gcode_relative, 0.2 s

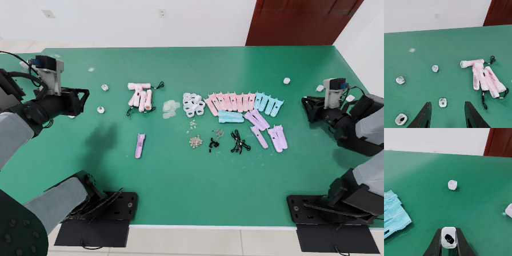R 366 -362 33, 91 29 -30, 30 -95 -2, 18. L 292 398 146, 88 -11 -45, -12 -99 0, 43. Camera -68 43 522, 53 3 -85, 2 -100 -2

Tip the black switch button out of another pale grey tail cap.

T1 G91 G1 X-5.8 Y17.0 Z30.8 A-0.6 B0.3 C4.7 S15.2
T2 G91 G1 X0.0 Y0.0 Z0.0 A0.0 B0.0 C0.0 S43.5
